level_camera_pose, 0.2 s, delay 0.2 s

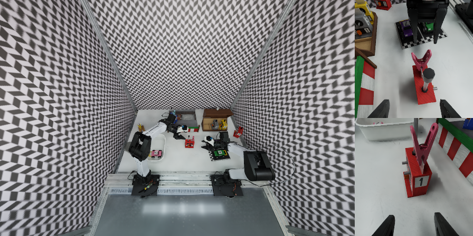R 213 806 364, -86 45 23, 24 -4 97, 45. L 55 744 419, 82 56 -13, -20 6 -98, 60. Camera 896, -1 77 63, 100 1 0
R553702341414545523524496597045 L514686355582556487480506402060

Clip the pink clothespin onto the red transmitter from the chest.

R553702336412543518521501598044 L522682349559580488480501402052
